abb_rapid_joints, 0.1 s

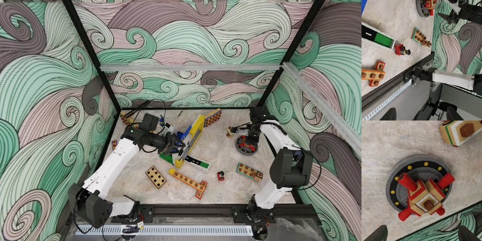R joints -5 100 83 -59 7 -78, 375 -354 131, 24 -15 -96, 92 -28 27, 75. L joints -24 76 74 -55 51 -43, 225 64 276, 1 -85 -53, 6 -52 85, 52. Camera -116 52 876, 65 1 -76, 0 -100 -1
T_ROB_R: MoveAbsJ [-4.6,99.7,83.4,-59.2,7.3,-77.6], vmax, fine, tool0;
T_ROB_R: g_MoveTo 74.7;
T_ROB_L: MoveAbsJ [-23.5,75.8,74.1,-55.2,51.1,-42.9], vmax, fine, tool0;
T_ROB_L: g_MoveTo 52.3;

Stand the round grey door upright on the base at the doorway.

T_ROB_R: MoveAbsJ [0.1,101.9,85.8,-63.5,16.0,-85.2], vmax, fine, tool0;
T_ROB_R: g_MoveTo 75.1;
T_ROB_L: g_MoveTo 53.0;
